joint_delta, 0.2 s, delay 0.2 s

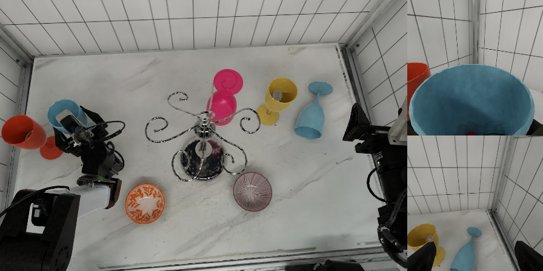R joints -10 55 45 0 1 -3, 357 -369 310, 97 -18 -19, -17 -98 5, 92. L joints -10 116 40 76 -49 1, 455 349 144, 78 63 0, 63 -78 -2, 79. Camera 162 26 802, 32 -5 -95, -8 -100 2

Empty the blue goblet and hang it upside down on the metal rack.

L501449504460496502494
